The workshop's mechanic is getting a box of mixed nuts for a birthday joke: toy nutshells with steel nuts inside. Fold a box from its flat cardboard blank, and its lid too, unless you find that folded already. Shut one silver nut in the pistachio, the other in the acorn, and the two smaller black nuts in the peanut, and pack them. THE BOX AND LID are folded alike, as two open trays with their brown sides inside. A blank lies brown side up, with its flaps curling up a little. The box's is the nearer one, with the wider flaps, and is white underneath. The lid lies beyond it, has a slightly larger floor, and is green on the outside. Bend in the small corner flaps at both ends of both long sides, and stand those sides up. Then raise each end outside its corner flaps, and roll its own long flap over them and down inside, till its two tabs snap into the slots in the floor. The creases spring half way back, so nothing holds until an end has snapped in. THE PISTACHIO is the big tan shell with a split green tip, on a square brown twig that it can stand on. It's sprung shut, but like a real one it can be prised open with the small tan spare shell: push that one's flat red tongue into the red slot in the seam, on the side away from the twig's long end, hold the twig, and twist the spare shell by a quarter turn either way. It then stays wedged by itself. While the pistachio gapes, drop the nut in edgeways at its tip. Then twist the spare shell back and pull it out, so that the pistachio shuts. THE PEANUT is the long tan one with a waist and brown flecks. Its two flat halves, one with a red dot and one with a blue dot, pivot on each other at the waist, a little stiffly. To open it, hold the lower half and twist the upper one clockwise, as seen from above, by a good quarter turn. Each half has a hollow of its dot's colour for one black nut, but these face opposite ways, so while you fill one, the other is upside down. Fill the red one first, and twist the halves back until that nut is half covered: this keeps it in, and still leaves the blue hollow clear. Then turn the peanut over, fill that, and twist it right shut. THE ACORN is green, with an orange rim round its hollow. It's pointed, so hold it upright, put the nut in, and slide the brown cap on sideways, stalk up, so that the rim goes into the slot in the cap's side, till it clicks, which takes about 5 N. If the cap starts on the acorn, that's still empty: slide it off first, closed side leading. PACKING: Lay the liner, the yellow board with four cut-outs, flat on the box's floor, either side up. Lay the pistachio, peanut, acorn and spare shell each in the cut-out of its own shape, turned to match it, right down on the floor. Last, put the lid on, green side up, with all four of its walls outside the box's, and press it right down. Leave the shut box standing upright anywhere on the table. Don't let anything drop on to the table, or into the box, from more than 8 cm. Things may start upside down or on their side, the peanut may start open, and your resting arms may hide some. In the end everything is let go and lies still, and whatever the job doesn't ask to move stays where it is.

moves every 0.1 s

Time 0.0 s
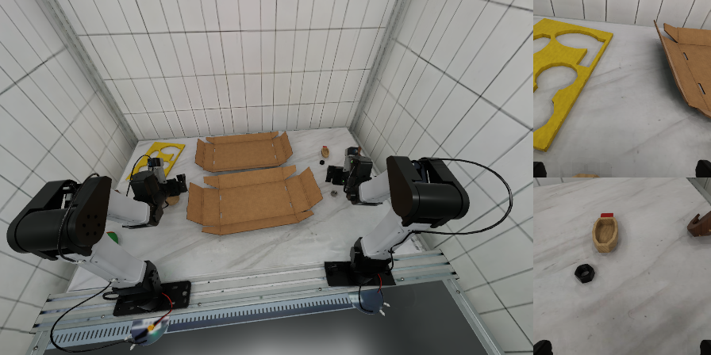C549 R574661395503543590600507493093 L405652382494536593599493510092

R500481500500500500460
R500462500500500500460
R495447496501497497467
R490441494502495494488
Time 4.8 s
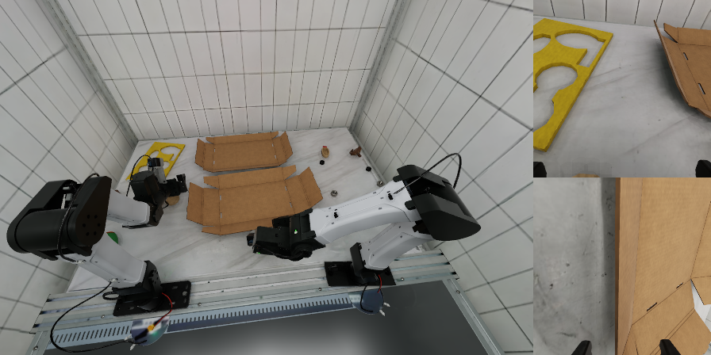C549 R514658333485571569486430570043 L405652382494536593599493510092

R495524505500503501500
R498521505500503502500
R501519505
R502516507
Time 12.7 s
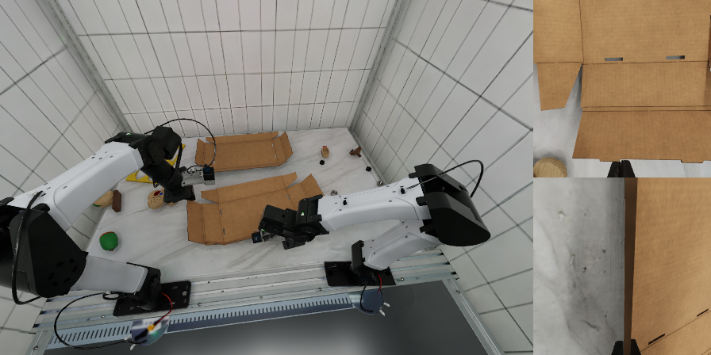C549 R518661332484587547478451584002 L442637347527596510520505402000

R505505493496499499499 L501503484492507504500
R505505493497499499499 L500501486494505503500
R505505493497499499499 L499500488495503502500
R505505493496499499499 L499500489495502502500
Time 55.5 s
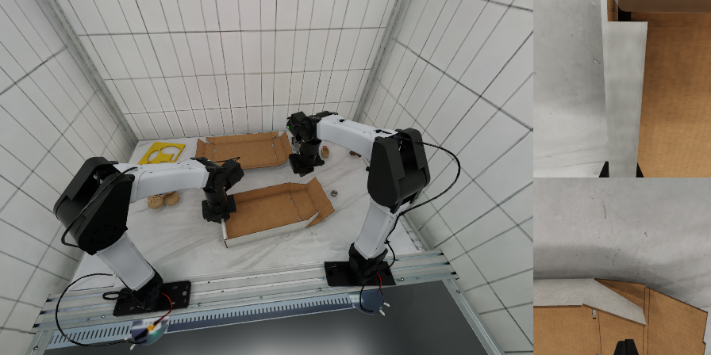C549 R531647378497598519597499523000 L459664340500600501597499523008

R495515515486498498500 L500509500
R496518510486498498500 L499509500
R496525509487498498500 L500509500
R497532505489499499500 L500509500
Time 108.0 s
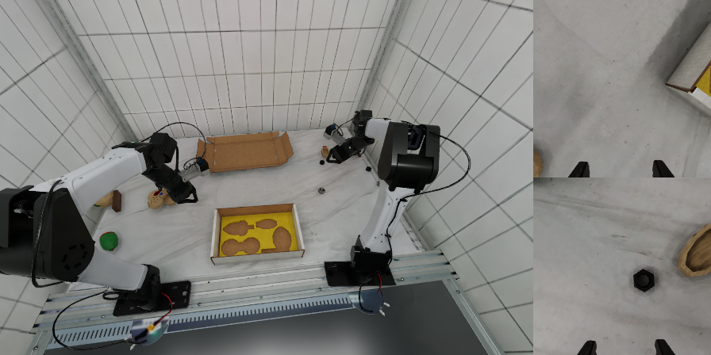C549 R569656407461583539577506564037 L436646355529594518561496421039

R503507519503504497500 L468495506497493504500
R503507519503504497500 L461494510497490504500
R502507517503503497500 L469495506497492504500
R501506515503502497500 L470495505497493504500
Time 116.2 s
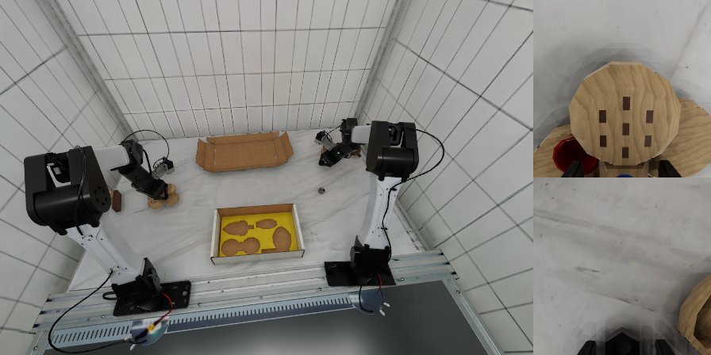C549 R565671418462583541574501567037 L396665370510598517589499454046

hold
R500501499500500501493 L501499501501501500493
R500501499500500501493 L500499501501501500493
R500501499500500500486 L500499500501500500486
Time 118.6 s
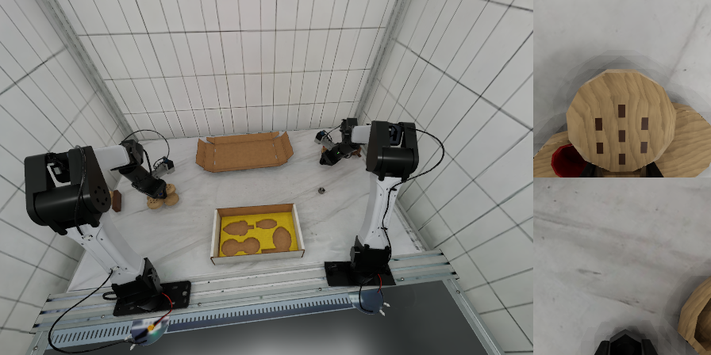C549 R565670418462583541574501567019 L396665370510598517588499453028

R500502498 L509469502501497500490
R500502498 L519466506502494500490
R500502498 L533472507503489500490
R500502498 L540477508503485499490
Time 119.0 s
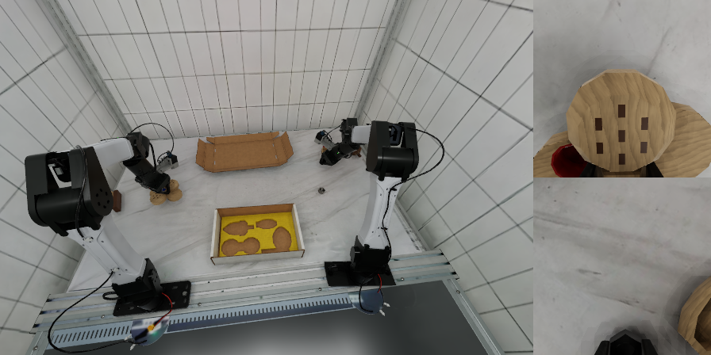C549 R565670418462583541574501567019 L403659371509598515590499456028

R500502498 L540483509504482499490
R500502498 L539486510504480499490
R500501499 L539488511504478500490
R500501499 L540488511504477500490
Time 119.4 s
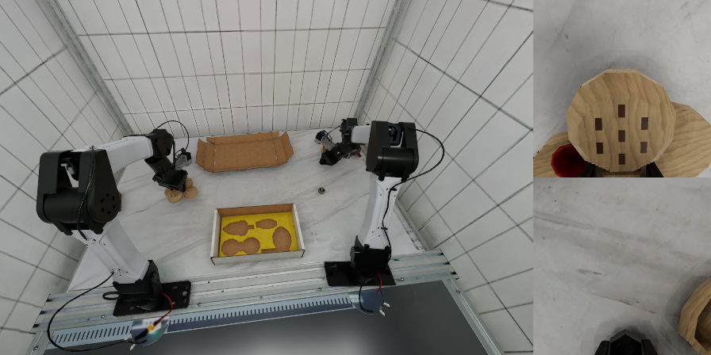C549 R565670418462583541574501567019 L417658372506599515595499468028

R501501499 L526488510505482499490
R501501499 L525488513505481499490
R500501499 L528489514505480499490
R500501499 L536489517505479500490
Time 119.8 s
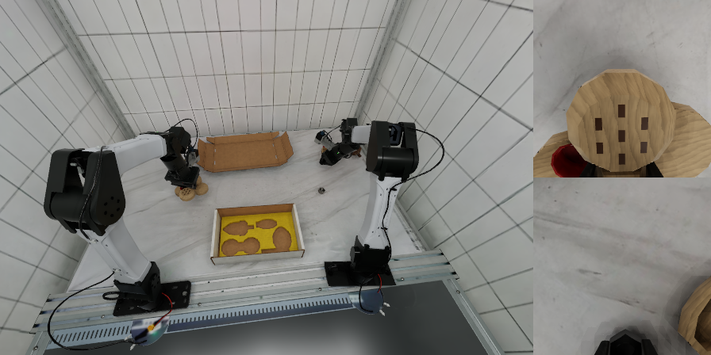C549 R565670418462583541574501567019 L427656373503598518599500483028

L530493513503484499490
L529497511502483499490
L528498510501481500490
R500501499 L535496512502479500490
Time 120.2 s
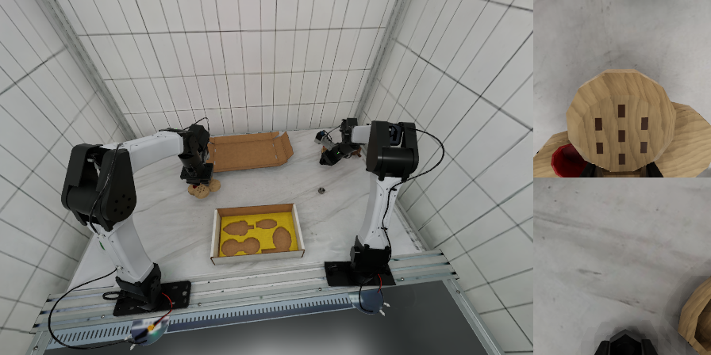C549 R565670418461583541574501567019 L439655376501598518600500496028

R500501499 L529496511503484500490
L528496509502483499490
L529496510502481500490
L535496513502479500490
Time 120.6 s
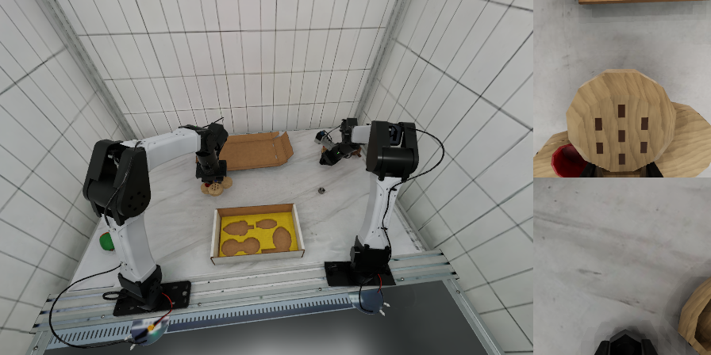C549 R565670418461583541574501567019 L450655378498598519600500509028

L528497510502484500490
L528497507501484500490
L527496507501482501490
L530496510501481501490
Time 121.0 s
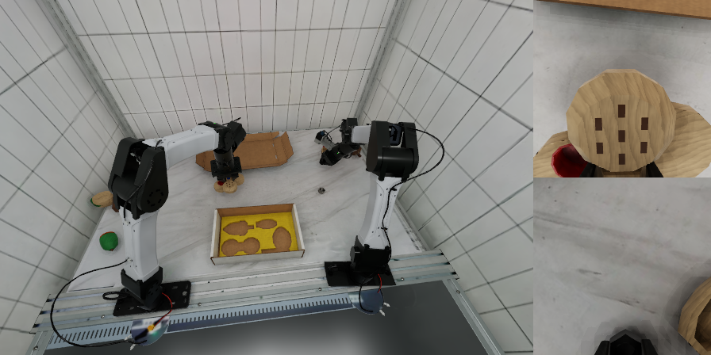C549 R565670418461583541574501567019 L462654380496598519598499522028

L535499509501481501490
L537500505500480501490
L527501504500482502490
L524505504500482502490
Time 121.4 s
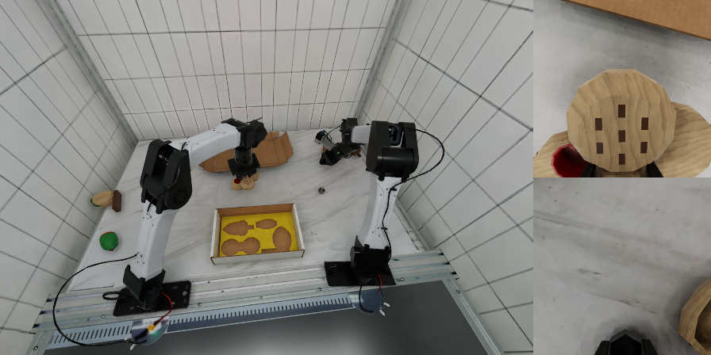C549 R565670418461583541574501567019 L476655383495598519594498535028

L519508503500483503490
L516508504500485503490
L508513501500489503490
L500514499500492502490
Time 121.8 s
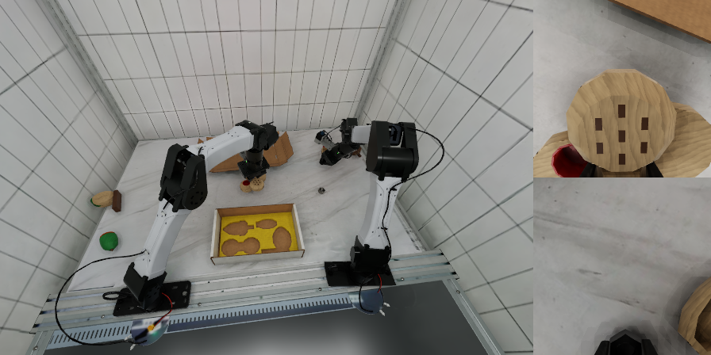C549 R565670418461583541574501567019 L483658383492598518589499545028

L494514500500495502490
L494514502501496502490
L496512504502497501490
L497508505502498501490
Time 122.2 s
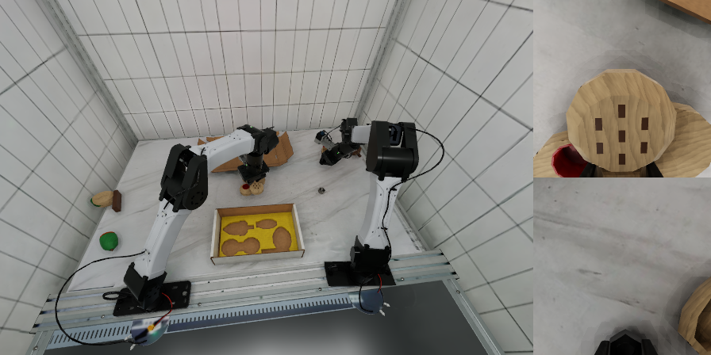C549 R565670418461583541574501567019 L482662382491598516588501547028

L496508506502498501490
L496509506502498501490
L496512505
L496512504
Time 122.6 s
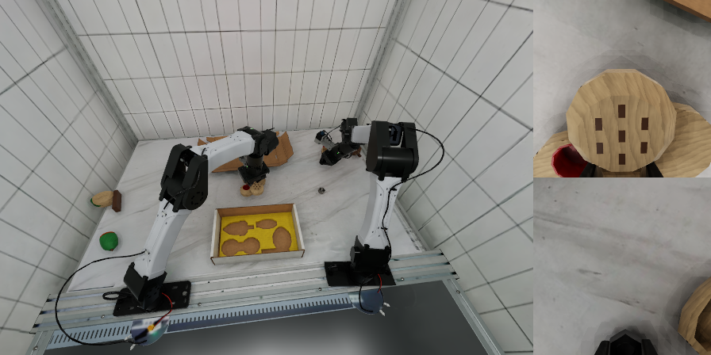C549 R565670418461583541574501567019 L482664382491598516588500548028

L496509504
L497506504
L496506504
L495506504
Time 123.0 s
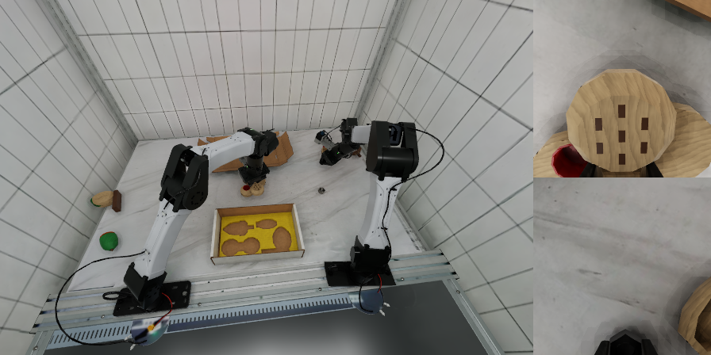C549 R565670418461583541574501567019 L483664382491598517588500548028

L495506503
L495506503
L495505503
L495505503
L496505503
L496505503
L495505503
L495505504
L495505504
L495506503
L495507503
L495507503
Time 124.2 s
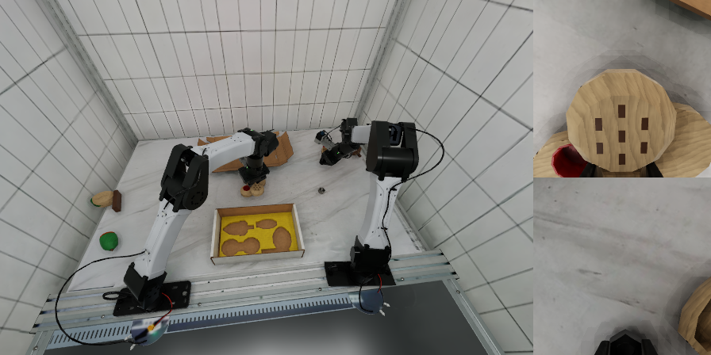C549 R565670418461583541574501567019 L483665382491598517588500548028

L495506503
L496506503
L495506503
L496505503
L496506503
L496505503
L496505503
L496505503
L497505503
L497505503
L497505502
L497505501
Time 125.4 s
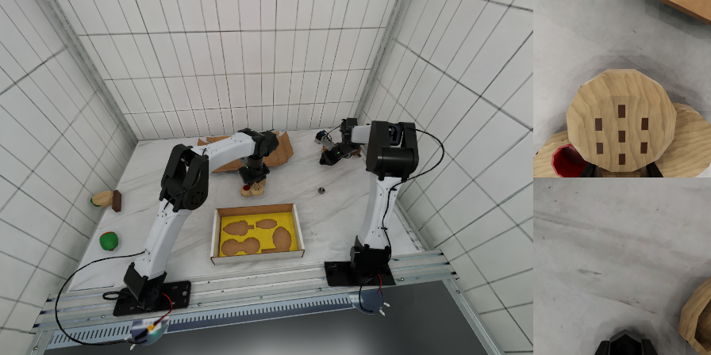C549 R565670418461583541574501567019 L483665383491598518588500548028

L497505501
L497505501
L497505501
L497505501
L497505501
L497505500
L497505500
L497505499
L498505499
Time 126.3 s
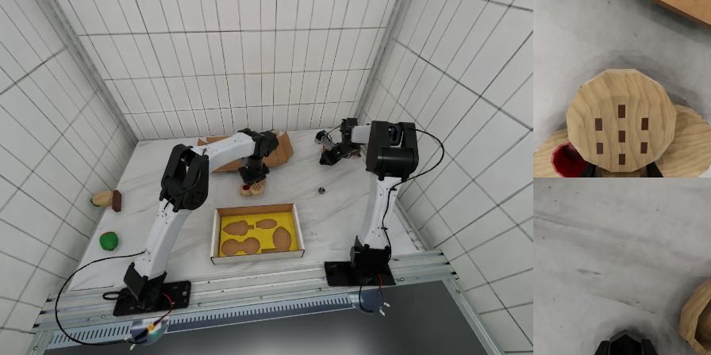C549 R565670418461583541574501567019 L482665383490598518587500548028

L498505499
L499502499499500501518
L500500501499500501518
L501500501499500501513
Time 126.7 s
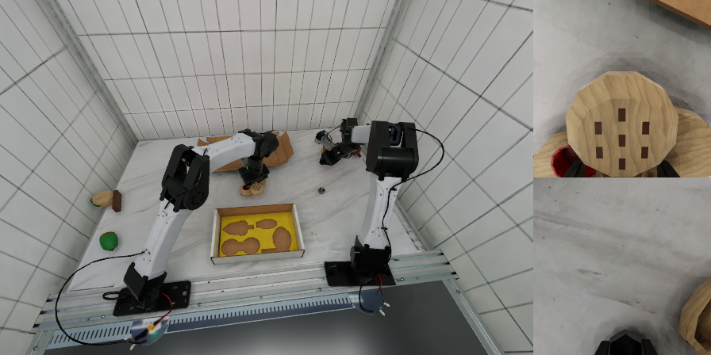C549 R565670418461583541574501567019 L482666383489598519587500549044

L501497501
R500489500 L501497499
R500478500 L501497499
R495466500499502500490 L502487497
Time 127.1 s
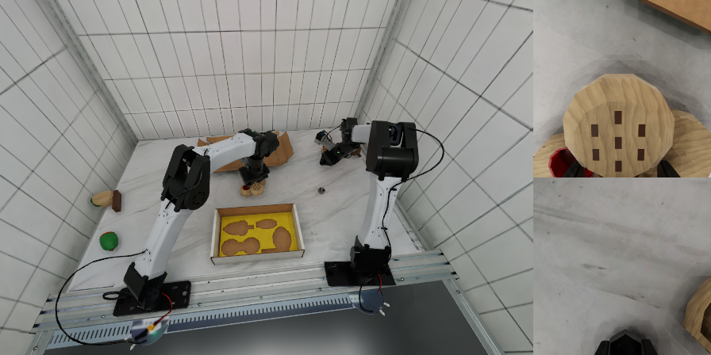C549 R565670416462585537574504567019 L482665384489598519587501549044

R489454502499504500490 L503476495
R474444506497508500490 L504465493
R459438506495512501490 L503459491
R452444503494515500490 L502460488
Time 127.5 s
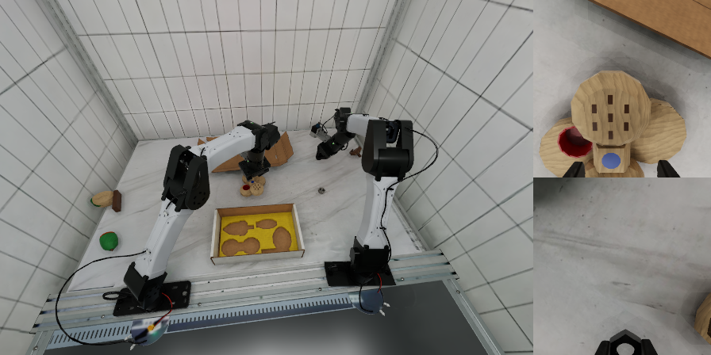C549 R557660417465588532578509562019 L483657385490597521587498550044

R453455497492517500490 L502464484498501500500
R465468494492517500490 L500473484497501501500
R468474494492519499490 L493479482497503502500
R467479495492520499490 L488476483498505501500
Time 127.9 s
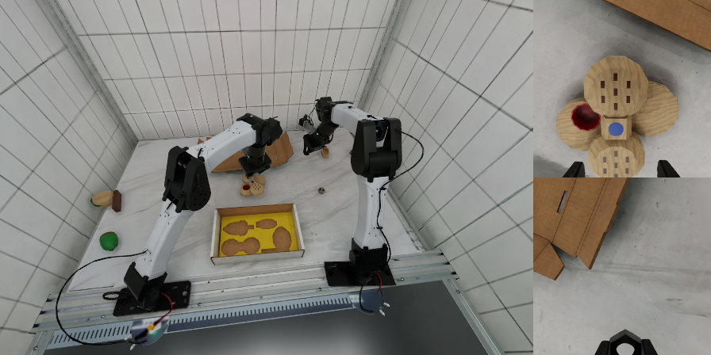C549 R543652414471592526586513550019 L483652382489598519587501549044

R468481496494519498490 L486476484499507500500
R464480494496518498490 L480471485502511498500
R465480493497519498490 L477468487505514496500
R464479492498520497490 L471470489507517496500
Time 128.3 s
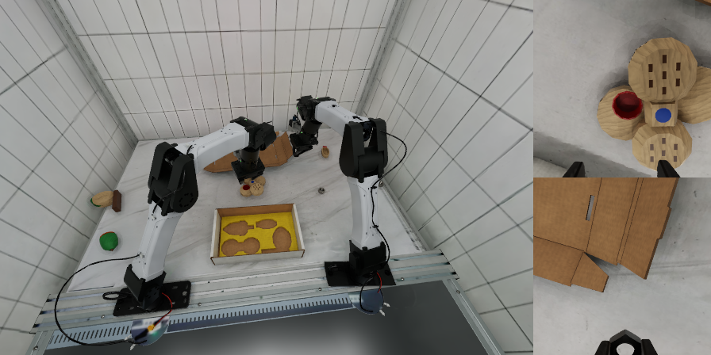C549 R530651410478595521593513535019 L476651375486598516591506542044

R462480492498520497490 L470473494508519495500
R461481489499521496490 L470477496509521495500
R461482487500521496490 L471479497509523495500
R468483488501520496490 L477479498508521495500
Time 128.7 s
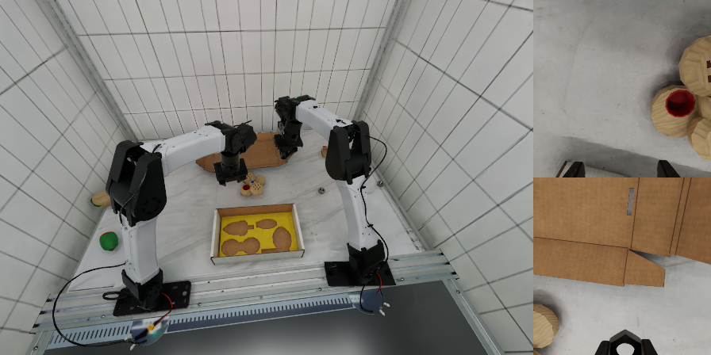C549 R515649404487598517598509520019 L462649371489597521596505527044

R469484487502520497490 L479478498508522494500
R470484487504521496490 L479479496508522494500
R468484485505521496490 L478481493507522494500
R465484483506521496490 L478480494507522494500
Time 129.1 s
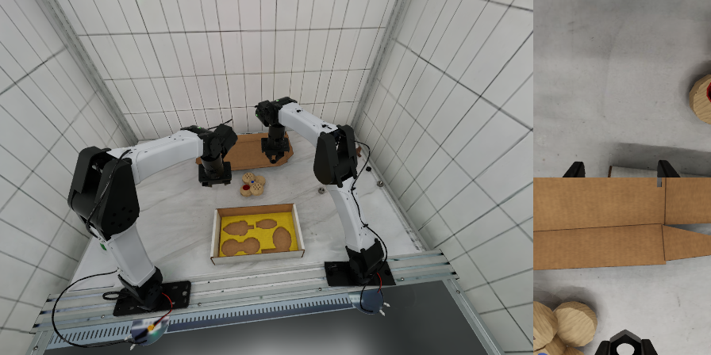C549 R504649397496599517600503504019 L452647368493597525599504512044

R466485481507521497490 L480480495507522494500
R469486481508521497490 L482482495507523495500
R470488481510521497490 L483483494507522495500
R470489480511521497490 L485483495507521495500
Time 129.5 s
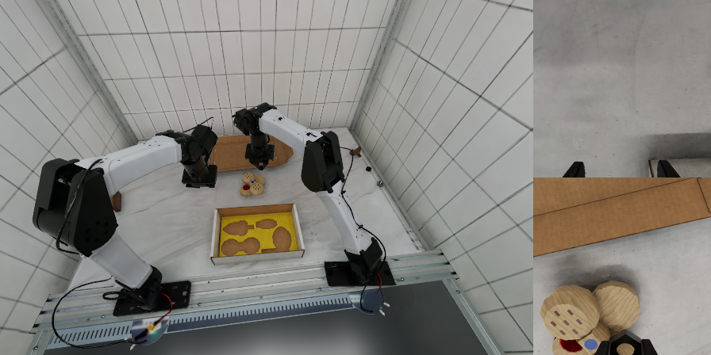C549 R492650388505598519599497489019 L442646365498596527600503497044

R470490479512521498490 L486483495507521495500
R472495479513520499490 L487483496507520495500
R474499480514520500490 L489484496507519495500
R477502483514519500490 L491484496507518495500
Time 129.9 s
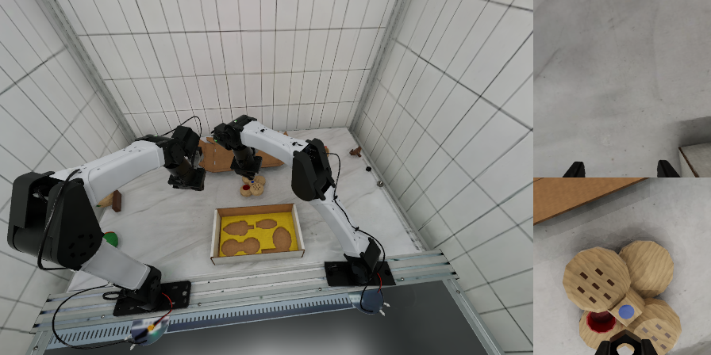C549 R482653378514596524596493474019 L434645363502596529599503484044

R484498493512515501490 L498485499506515495500
R489503501511512502490 L501485500506513495500
R493506505510509503490 L503486500506512495500
R494507507510508503490 L502486499506510495500
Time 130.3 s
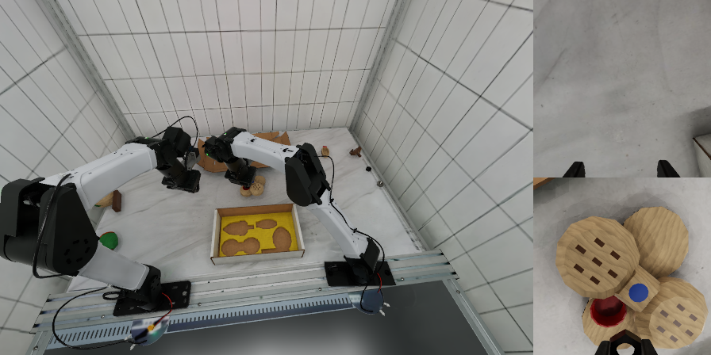C549 R479659373519595526593491464019 L431645362504596529597503476044

R492504507510506504490 L502485500506509495500
R490498508511505505490 L503485501506508495500
R492497507509504504490 L504486501506508495500
R493493507509503504490 L505486501505507495500
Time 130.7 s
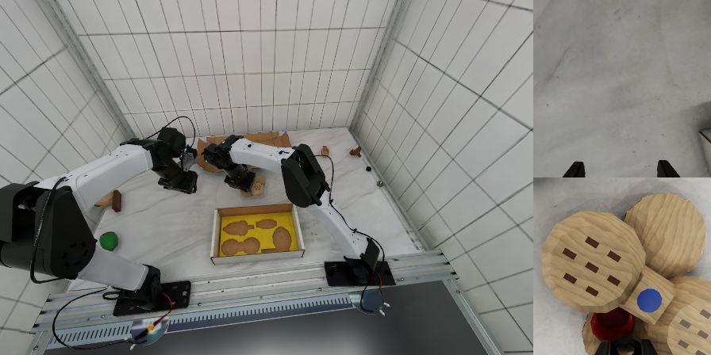C549 R477664373519594529592493461019 L429645361505595529596503473044

R495489508508502504490 L504485501506507495500
R495489508507502504490 L502485501506508495500
R495489508506502504490 L500485500506508495500
R494489507505501504490 L501485500506508495500
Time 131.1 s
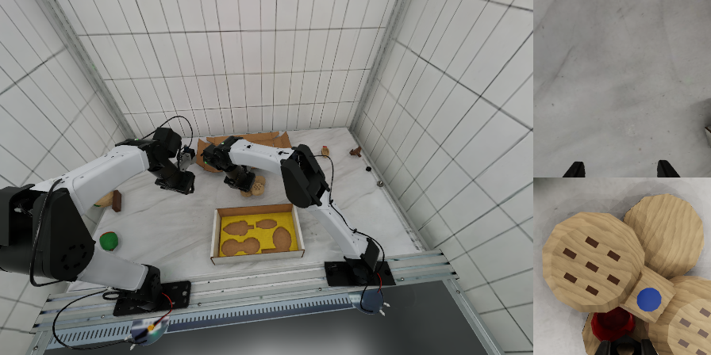C549 R477664373520593530591493460019 L427644361506595530595503470044

R494489507505501504490 L504486500506508495500
R494489507505501504490 L506486501505507495500
R494489507505501504490 L508487501505506495500
R494489507505501504490 L508487502505505495500
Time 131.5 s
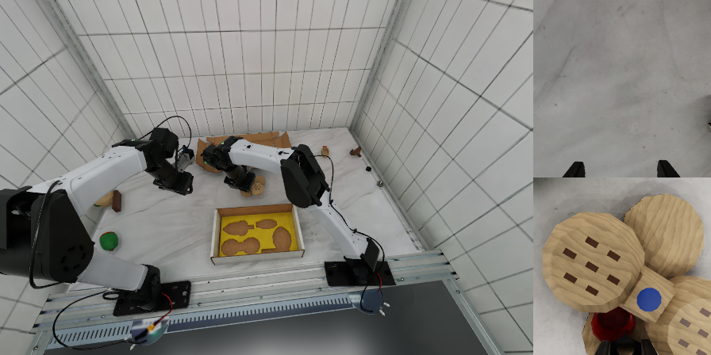C549 R477664373520593530591493460019 L427644361507595530595503468044

R495489508505501504490 L508487502505504495500
R495489507505501504490 L508487502505504495500
R496490506504501504490 L508487502505504495500
R498490505504501503490 L508486502505504495500
